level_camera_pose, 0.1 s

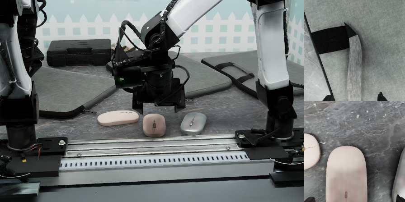R 17 439 949, 1 82 57, 100 -2 1, 78. L -372 410 1094, -28 91 30, 75 1 67, 45. Camera 502, 0 40 91, 100 0 0
R504610487501582557600498501078 L407602523472591530575501567045

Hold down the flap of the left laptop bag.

L407603524472591530575501566045
